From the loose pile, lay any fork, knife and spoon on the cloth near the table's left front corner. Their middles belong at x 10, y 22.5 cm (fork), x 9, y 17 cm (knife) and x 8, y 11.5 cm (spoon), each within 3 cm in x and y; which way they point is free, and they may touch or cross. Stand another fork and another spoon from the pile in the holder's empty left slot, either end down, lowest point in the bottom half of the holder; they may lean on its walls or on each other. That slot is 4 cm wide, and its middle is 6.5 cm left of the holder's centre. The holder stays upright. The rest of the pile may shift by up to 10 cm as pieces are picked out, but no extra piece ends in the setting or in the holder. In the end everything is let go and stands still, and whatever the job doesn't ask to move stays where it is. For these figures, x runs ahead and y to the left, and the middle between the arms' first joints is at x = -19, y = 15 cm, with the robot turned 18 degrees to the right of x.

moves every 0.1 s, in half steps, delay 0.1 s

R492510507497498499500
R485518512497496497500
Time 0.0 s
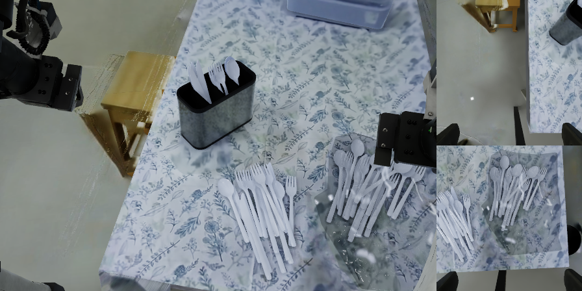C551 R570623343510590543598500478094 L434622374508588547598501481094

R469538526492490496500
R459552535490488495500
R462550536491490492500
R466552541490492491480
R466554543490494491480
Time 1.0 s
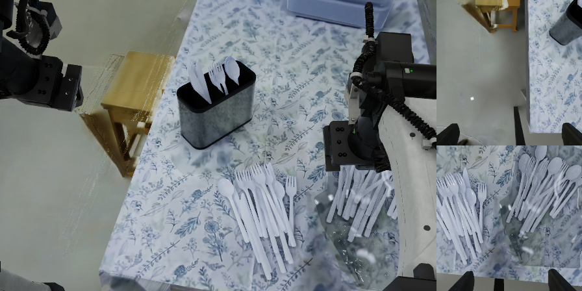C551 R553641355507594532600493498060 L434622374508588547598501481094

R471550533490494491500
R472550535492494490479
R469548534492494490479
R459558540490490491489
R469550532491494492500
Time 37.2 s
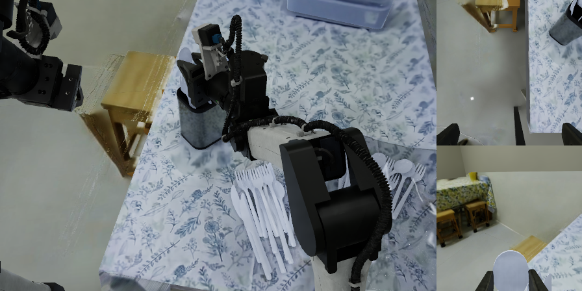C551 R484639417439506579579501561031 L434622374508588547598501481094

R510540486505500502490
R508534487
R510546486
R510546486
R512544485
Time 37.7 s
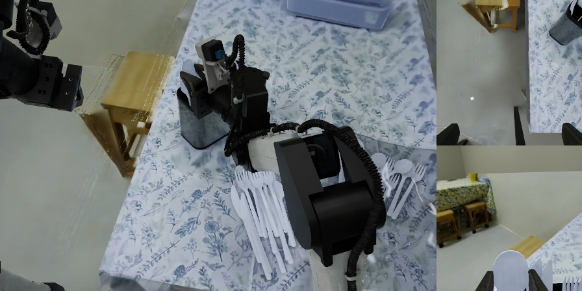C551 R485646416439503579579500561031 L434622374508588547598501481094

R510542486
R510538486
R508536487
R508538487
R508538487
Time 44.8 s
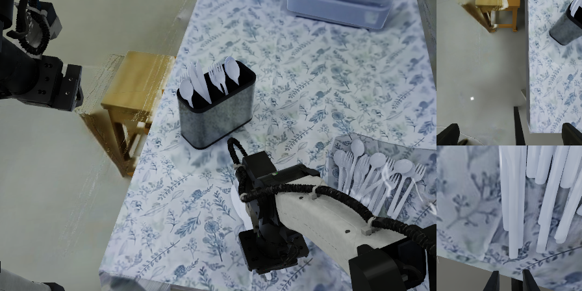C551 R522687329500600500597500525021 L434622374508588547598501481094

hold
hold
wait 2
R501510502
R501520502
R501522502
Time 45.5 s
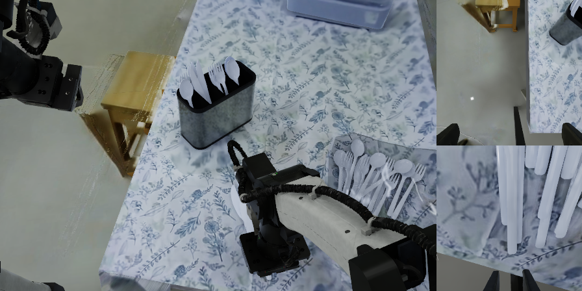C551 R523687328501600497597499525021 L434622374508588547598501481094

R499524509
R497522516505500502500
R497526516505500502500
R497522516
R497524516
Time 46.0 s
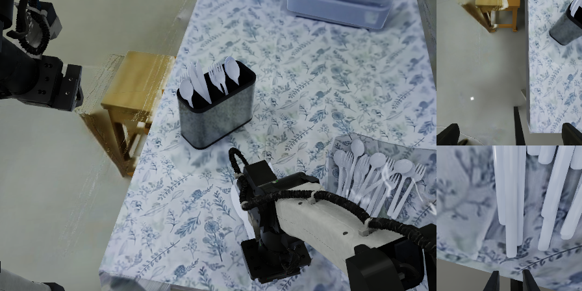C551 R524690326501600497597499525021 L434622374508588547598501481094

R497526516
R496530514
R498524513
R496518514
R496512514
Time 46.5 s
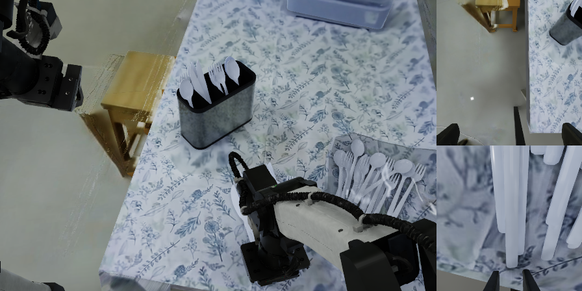C551 R524693326501600497597499525021 L434622374508588547598501481094

R498512513
R498512511
R498512511
R497510510
R500506506
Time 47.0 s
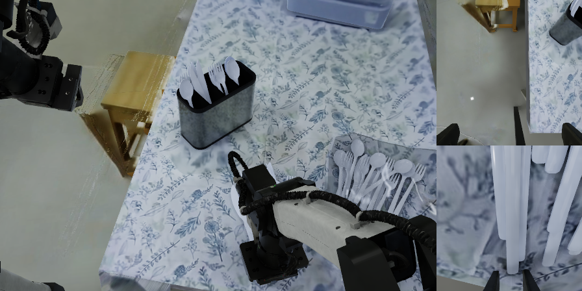C551 R523693327501600498597500525021 L434622374508588547598501481094

R499504504
hold
hold
hold
hold
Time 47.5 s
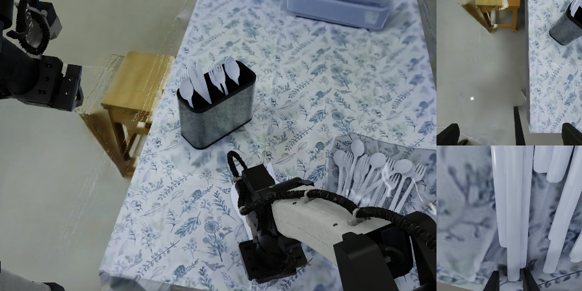C551 R523694328501600499597500525021 L434622374508588547598501481094

R501500497500500500479
R501500497500500500479
R501500497500500500492
R501498497500500500492
R501498497500500500492
R501486497
R501474497
R501458497
R502440499
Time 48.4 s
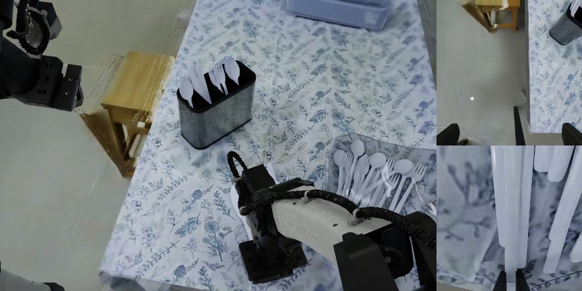C551 R523694328501600499597500526008 L434622374508588547598501481094

R499430504
R497430510
R499444503
R500454500
R500464500
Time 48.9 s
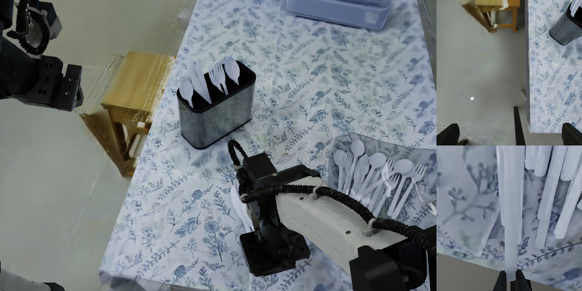C551 R523686328501600498597500526008 L434622374508588547598501481094

R499470503
R498472505
R496474508
R496474508
R497474510
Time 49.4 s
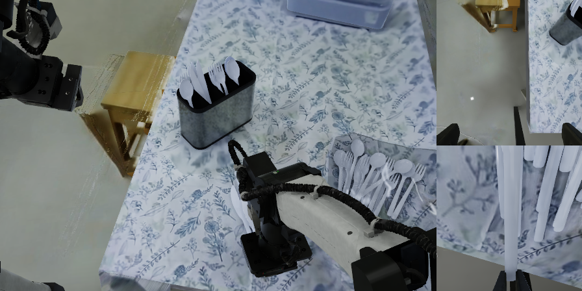C551 R523685327502600497597499526008 L434622374508588547598501481094

R496478508
R498486505
hold
hold
hold
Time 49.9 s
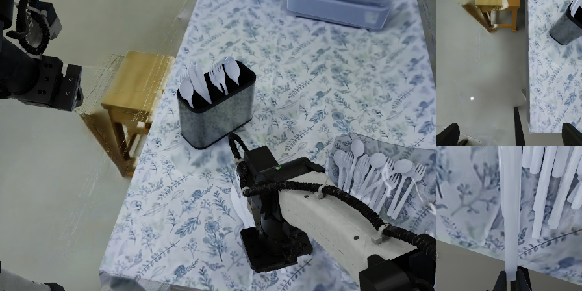C551 R523682328501600499597500526008 L434622374508588547598501481094

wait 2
R485502505501504502492
R472502505500506500492
R444504511500514500492
R420510513498520501492
R429516510496520499492
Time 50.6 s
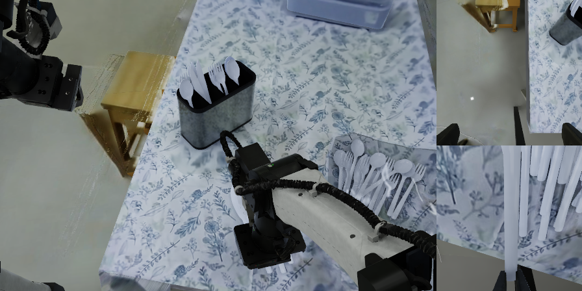C551 R520681329500600500597500524008 L434622374508588547598501481094

R428516512498526501492
R420514515500528500492
R411514518501528502492
R407516517501530502492
R408518517500532500492
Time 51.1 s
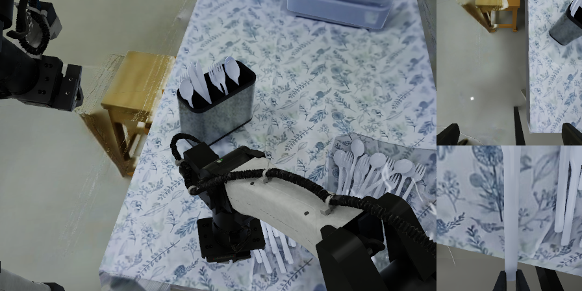C551 R504682332501600499599499514008 L434622374508588547598501481094

R408520517500530500492
R406520515500530500492
R410522514498530501492
R417522512497530499492
R430530505497526499492
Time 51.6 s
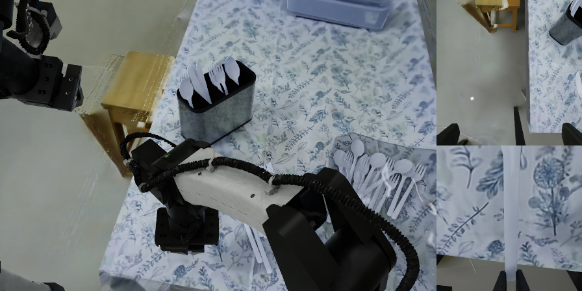C551 R485682336500600500600500499008 L434622374508588547598501481094

R444536498495522498492
R456540494494518496492
R466536495494514496492
R475538494495510498492
R481540494497506497492
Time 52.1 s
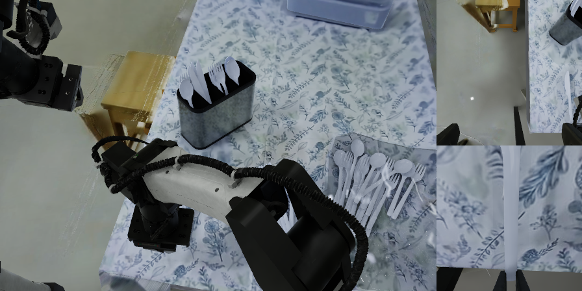C551 R476685338500600500599500489008 L434622374508588547598501481094

R481542494
R479544495
R478542497
R480538498
R482538498
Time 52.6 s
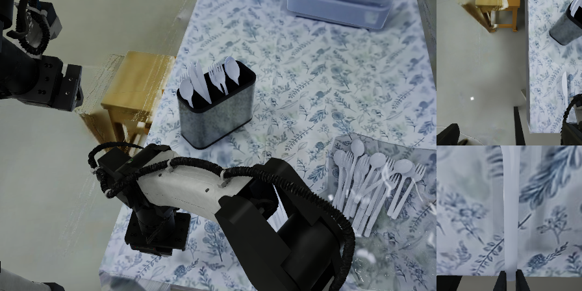C551 R475688337501600499599499487008 L434622374508588547598501481094

R486536496
R488536496
R490536495
R491536492
R493536492
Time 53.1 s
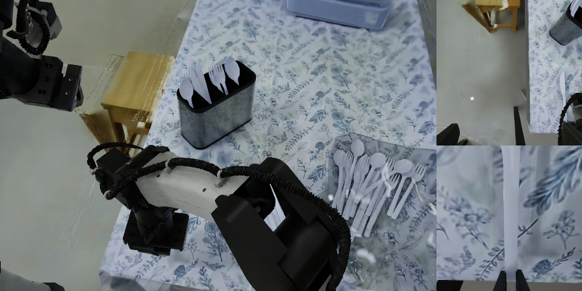C551 R474689338500600500599500487008 L434622374508588547598501481094

R495534491497500497514
R494534489497500497512
R494534489497500497510
R497528491
R501520491
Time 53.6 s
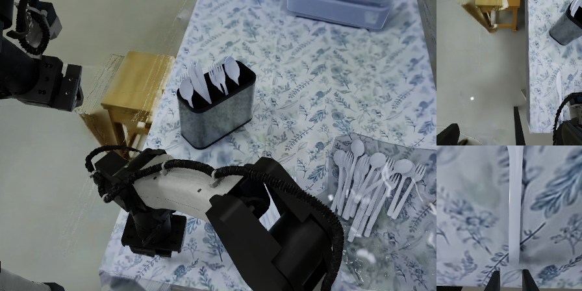C551 R473692338500600500599500487020 L434622374508588547598501481094

R504510494
R503504497
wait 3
R501482497
R501464497
R504442501
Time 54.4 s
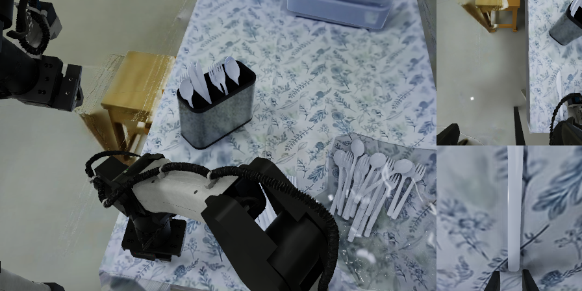C551 R473693337501600499599499487020 L434622374508588547598501481094

R508420506
R529422524501494502500
R555432538501488502500
R559444535501488502500
R567452542501486504500
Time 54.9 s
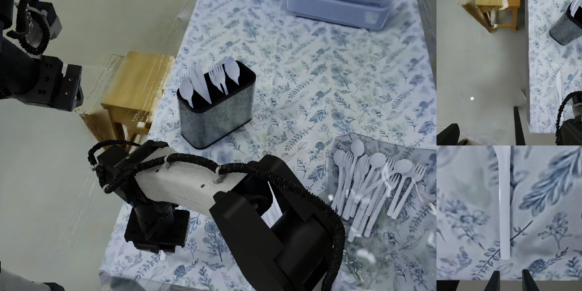C551 R476688340503600498599497488020 L434622374508588547598501481094

R569458542501480504500
R576460544501478504500
R587464544501478502500
R586466542501476502500
R584468541501474502500
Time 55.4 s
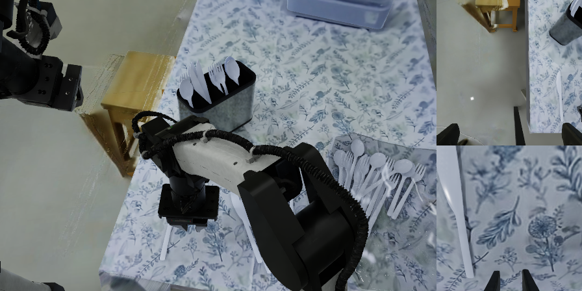C551 R489686350502600498600498494020 L434622374508588547598501481094

R584466541501474502500
R584466541501472504500
R583466543503474503500
R580466547503472503500
R576464550503472503500
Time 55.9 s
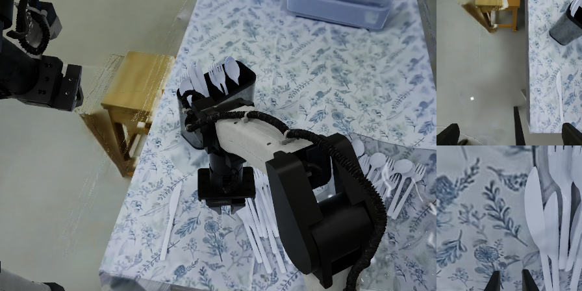C551 R506686359502600497600498505020 L434622374508588547598501481094

R573464553503472503500
R571474552503476501500
R565486541500478500500
R557494531498480501500
R548492528498482501500
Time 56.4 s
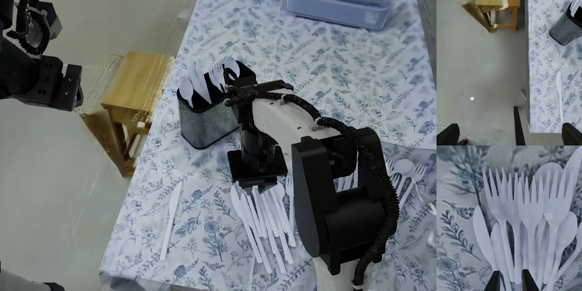C551 R519684368500600499599500515020 L434622374508588547598501481094

R536486524500486500500
R528490520500488500500
R524494515500492500500
R524496515500494500500
R523496517
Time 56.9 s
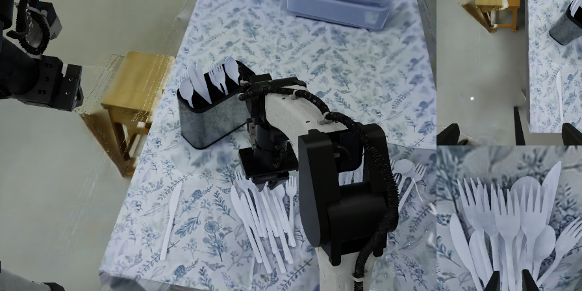C551 R524686371501600498598500521020 L434622374508588547598501481094

R522496520
R520496523
R520494523
R517490524505498502500
R512486523507498502500
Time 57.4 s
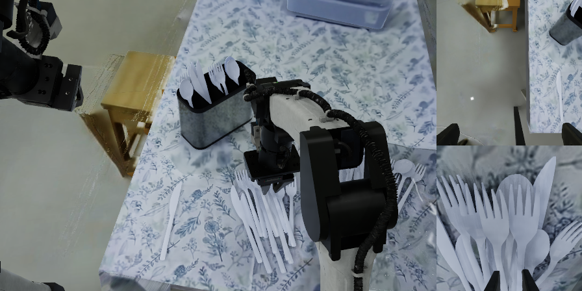C551 R527688371501600495598500521020 L434622374508588547598501481094

R510486522507498502500
R508486523507498502500
R508486523507498502500
R508486523507498502500
R508488516507498502500
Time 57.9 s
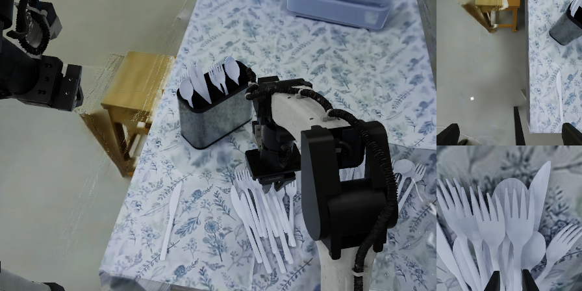C551 R527688372501600496598500522020 L434622374508588547598501481094

R505492509
R501496504
R499496503
R499496503
R499496503
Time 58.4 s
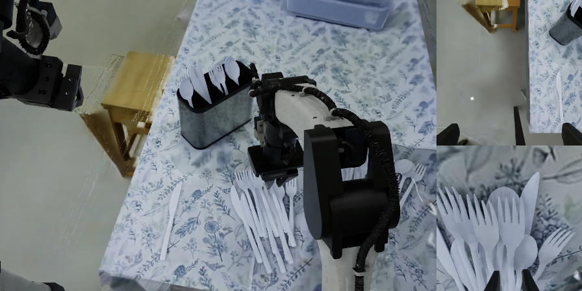C551 R528687374500600498597500523020 L434622374508588547598501481094

R498496501
R498496501
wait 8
R500504500
R500510500
R500516500
R499518496
R501524491
R502530489
R502534487493498498500
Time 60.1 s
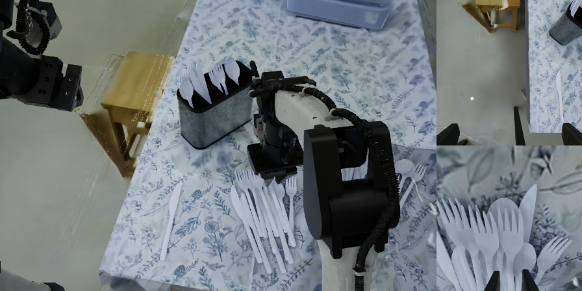C551 R528687376500600501597500523020 L434622374508588547598501481094

R502530487493498498500
R502526487493498498500
R500526483491498499500
R502526482491500499500
R502526482491500499500
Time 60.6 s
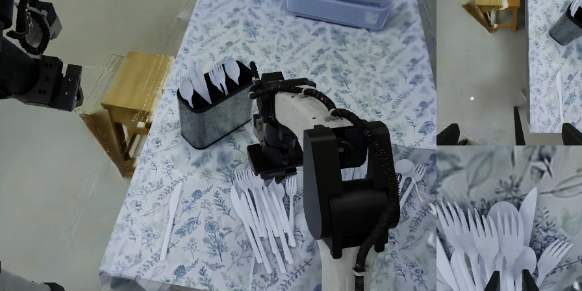C551 R528688377500600502597500523020 L434622374508588547598501481094

R502526482491498499500
R501524485491498499500
R501518489494500500500
R500514494
R501510496
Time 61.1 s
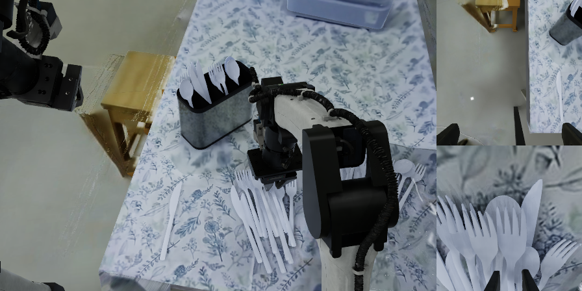C551 R528690375500600500597500523020 L434622374508588547598501481094

R500504500
hold
hold
hold
hold
R500498500500500500480
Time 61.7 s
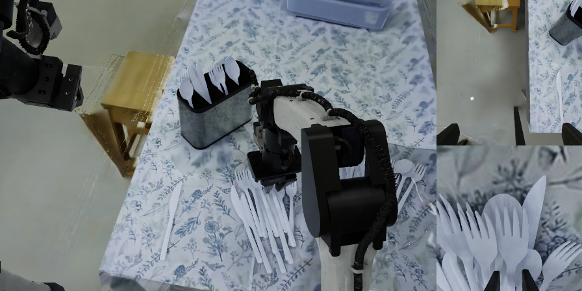C551 R528691374500600498597500523020 L434622374508588547598501481094

R500498500500500500480
R500498500500500500493
R500498500500500500495
R500498500500500500495
R500498500500500500495
R500490500
R500482500
R500468500
R500456500
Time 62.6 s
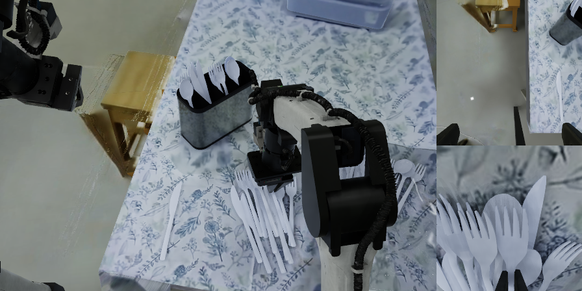C551 R528691374500600498597500523006 L434622374508588547598501481094

R501448502
R500446500
R501454496
R502458493
R502466493
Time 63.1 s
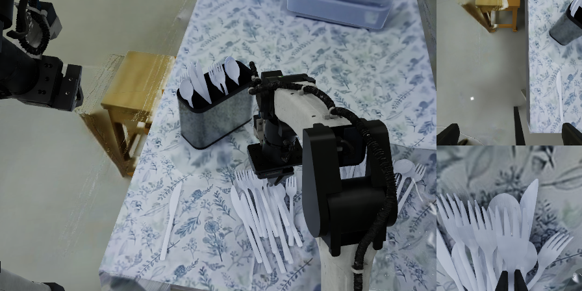C551 R528687375500600498597500523006 L434622374508588547598501481094

R501468496
R500468500
R500468500
R501468502
R501468502
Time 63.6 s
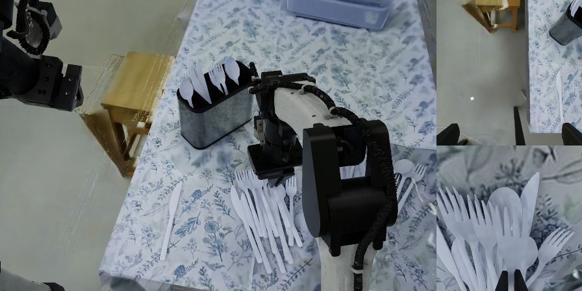C551 R528686374501600496597500523006 L434622374508588547598501481094

R501472502
R500476500
R500482500
R501488502
R501496502
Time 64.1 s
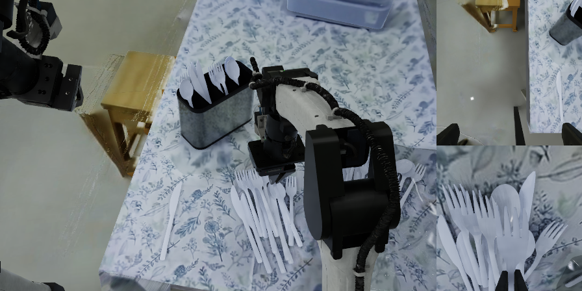C551 R528683374501600498597500523006 L434622374508588547598501481094

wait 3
R487502498
R473502496500504500495
R444502492500510500495
R420502487500514500495
R417502486500514500495
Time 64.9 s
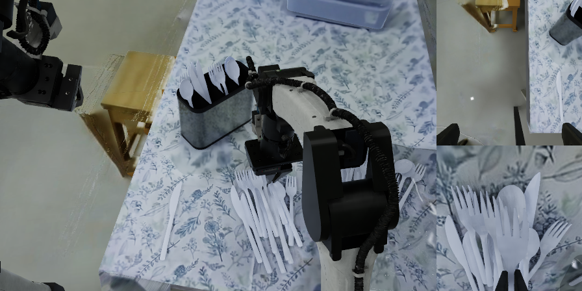C551 R527682374501600498598500522006 L434622374508588547598501481094

R417502486500518500495
R419504486500522500495
R414506485497526499495
R434510487497520499495
R433516485495520498495
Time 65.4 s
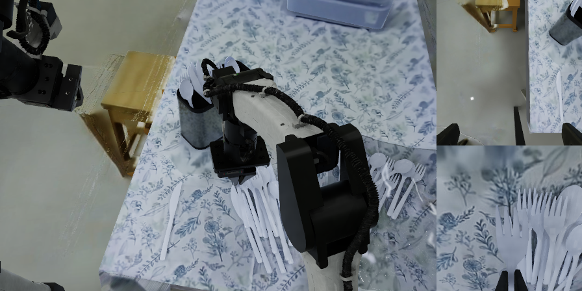C551 R510680372500600501599500516006 L434622374508588547598501481094

R432528481490522497495
R417530480490524497495
R435536482490520497495
R433540478490520495495
R433538478488522496495
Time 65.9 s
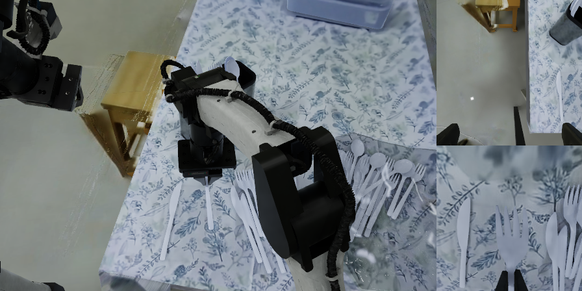C551 R493678369499600503600501508006 L434622374508588547598501481094

R418536482490524495495
R436538480490518495495
R434540474490518495495
R436540473487522494495
R423540478490524495495
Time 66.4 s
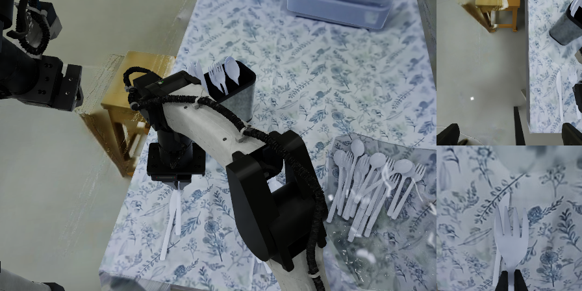C551 R480678367498600503600502500006 L434622374508588547598501481094

R440540478489518493495
R446550472489516493495
R455554475487516492495
R455558480489516491495
R464556483489512493495
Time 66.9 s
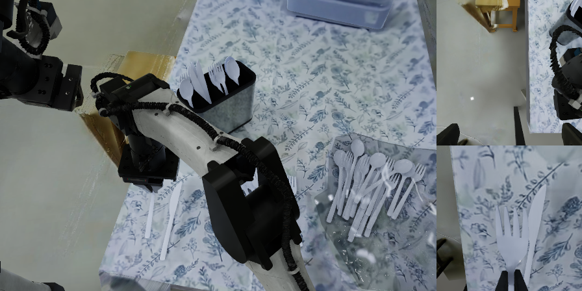C551 R468678366497600503600503491006 L434622374508588547598501481094

R474562479489508491495
R483564481489508493495
R485566486491506492495
R485566486491504492495
R483568487492504494495
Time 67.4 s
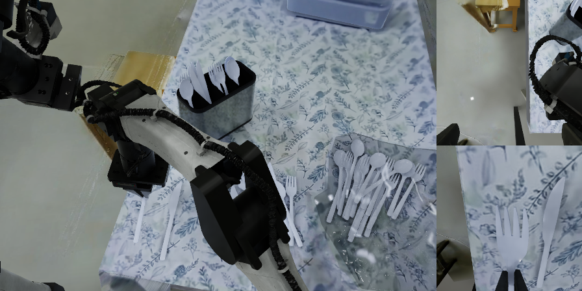C551 R464681365498600502599502488006 L434622374508588547598501481094

R483570489492504494495
R485566493494504496495
R489566491494502496495
R489566491494502496495
R492566488492502494495
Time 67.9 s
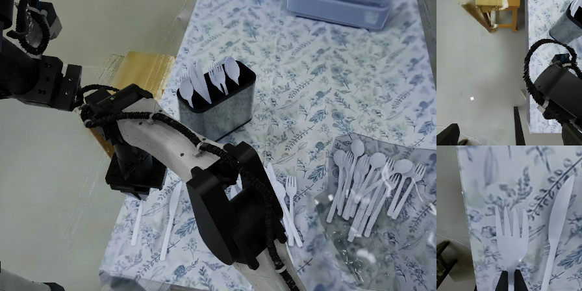C551 R463683364499600502599502487006 L434622374508588547598501481094

R492562490492502494495
R492560488492502494495
R492560488492502494515
R492560488492502494515
R492560490492502494512
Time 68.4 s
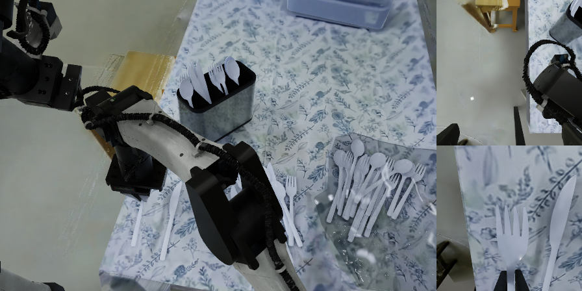C551 R463684364499600502599502487007 L434622374508588547598501481094

R494554489494502494500
R497534491494502496500
R499510496
R498496501
R499494503
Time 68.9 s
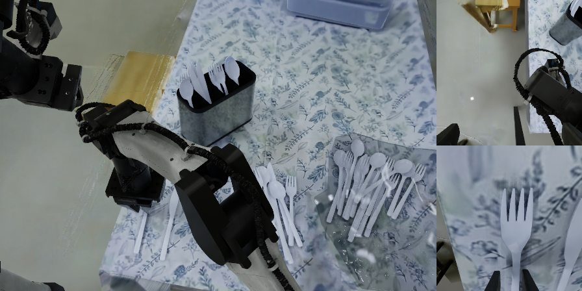C551 R462692363502600498599498487019 L434622374508588547598501481094

R501494502
R501494502
R501494502
R501494502
R501494502
R501494502
R501494502
R501494502
R501496502
R501494502
R499494503
R498496501
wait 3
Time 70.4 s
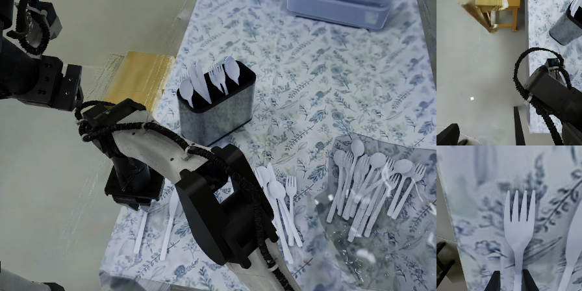C551 R462691363501600499599498486019 L434622374508588547598501481094

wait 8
R502480499
R502460499
R507440502503498501500
R513432500
R546450497499494498500
R572458501500490500500
